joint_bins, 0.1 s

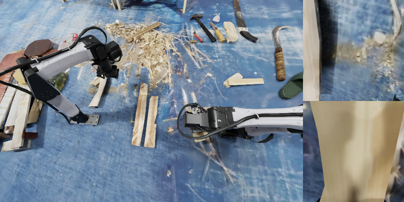R joints 90 92 69 -70 0 75, -3 -223 102, -1 -5 -100, 27 -96 5, 52. L joints -40 104 93 -85 -7 -45, 251 306 147, 1 17 -99, 8 -98 -17, 71. Camera -80 -6 716, 32 7 -94, 9 -100 -4

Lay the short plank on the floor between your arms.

136 135 134 128 128 142 31 137 129 129 129 126 136 198
